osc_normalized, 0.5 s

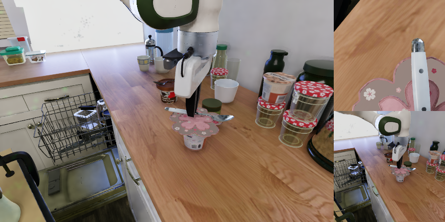R 498 -288 117, -1 1 -100, 94 34 -1, 14. Camera 129 -542 384, 62 59 -51, 68 -73 -2

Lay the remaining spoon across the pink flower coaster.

[-0.001, -0.001, -0.007, 0.000, 0.000, 0.000, 0.81]
